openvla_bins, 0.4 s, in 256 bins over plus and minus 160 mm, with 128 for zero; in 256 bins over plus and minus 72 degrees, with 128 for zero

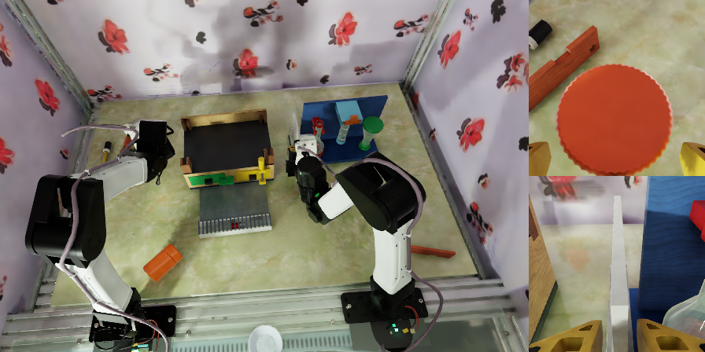R 102 -83 942, -10 -72 68, 99 -11 4, 18. L -344 -76 937, -42 -22 88, 83 -49 27, 73. Camera 841, -2 -52 -85

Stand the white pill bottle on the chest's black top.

148 179 115 111 147 116 51 121 128 143 127 127 127 203
